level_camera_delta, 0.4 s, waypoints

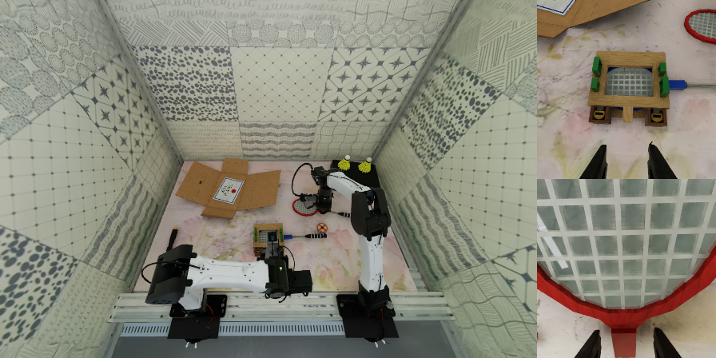R 276 843 498, 14 99 -4, 23 1 97, 41. L 11 722 240, -5 68 73, 100 2 5, 31. Camera 859, 0 77 63, 100 0 0

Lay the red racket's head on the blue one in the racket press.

R500500500500500500496 L500501499499500500501
